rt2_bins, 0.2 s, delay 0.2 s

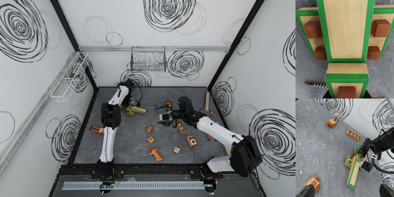R 278 -6 229, 16 91 -37, 80 10 60, 83. L 474 243 68, 9 20 -98, -97 25 -4, 32. Camera -126 65 886, 64 -1 -77, 0 -100 1

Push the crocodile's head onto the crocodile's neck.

0 128 128 128 128 128 128 22 128 128 128 127 127 128 205
